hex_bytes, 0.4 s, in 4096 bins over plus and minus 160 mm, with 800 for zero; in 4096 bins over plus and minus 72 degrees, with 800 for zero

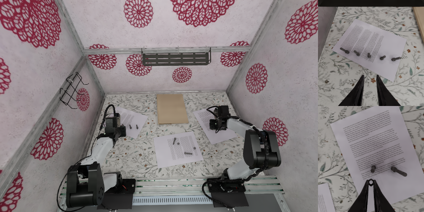R 377 825 487, 3 91 42, 100 1 -10, 12. L -267 780 441, -4 76 65, 100 -1 7, 27. Camera 880, -1 77 63, 100 1 0

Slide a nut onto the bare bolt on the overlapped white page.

7EA7FE78D7FD7E27FEFFF800800800800800800B47
